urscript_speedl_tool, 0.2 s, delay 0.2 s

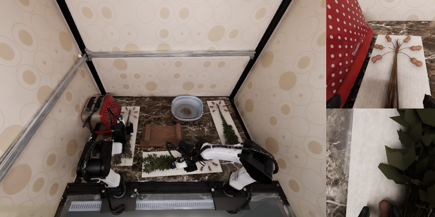R 140 875 252, -16 99 -5, -24 1 97, 26. L -282 797 514, -22 41 88, 97 11 19, 95. Camera 896, 0 77 64, 100 0 0

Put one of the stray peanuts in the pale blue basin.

speedl(in_tool([0.000, 0.000, 0.000, 0.00, 0.00, 0.00]), a=5) # right
rq_move(184) # right
speedl(in_tool([0.000, 0.000, 0.000, 0.00, 0.00, 0.00]), a=5) # left
rq_move(0) # left
